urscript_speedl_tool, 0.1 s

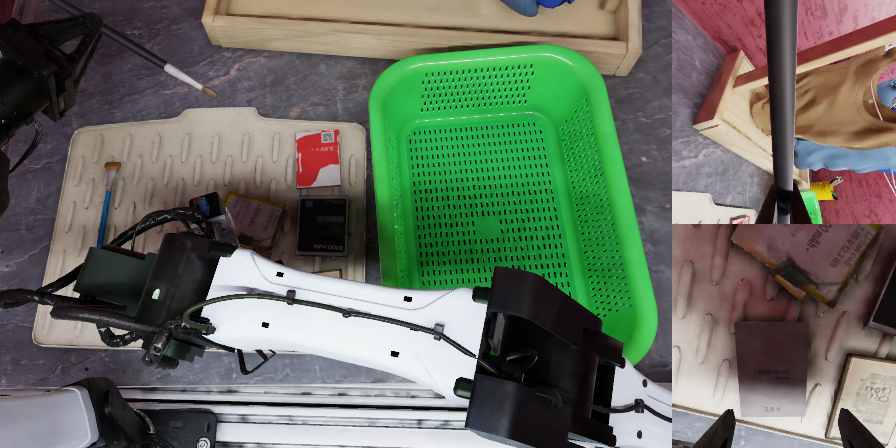R -153 652 145, -2 97 22, 96 -4 26, 70. L -301 497 408, 52 19 83, 41 -91 -4, 10. Camera 705, -8 94 34, 100 8 0

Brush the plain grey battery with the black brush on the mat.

speedl(in_tool([-0.034, -0.032, -0.011, 0.01, 0.02, -0.04]), a=5) # right
rq_move(68) # right
speedl(in_tool([0.000, 0.000, 0.000, 0.00, 0.00, 0.00]), a=5) # left
rq_move(255) # left
